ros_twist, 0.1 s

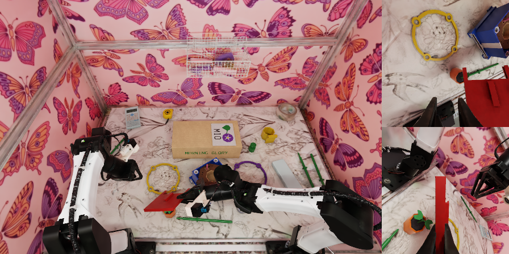R 136 105 171, -6 95 -29, 69 25 68, 10. L 214 268 184, 11 -43 -89, -21 -89 40, 27. Camera -128 62 880, 64 1 -77, 0 -100 -1

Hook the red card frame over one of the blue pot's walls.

right_twist: {linear: {x: 0.051, y: -0.044, z: 0.064}, angular: {x: -0.52, y: 0.76, z: -0.67}}
right_gripper: {position: 0.000}
left_twist: {linear: {x: 0.065, y: 0.166, z: 0.066}, angular: {x: 0.29, y: -1.00, z: -0.17}}
left_gripper: {position: 0.028}
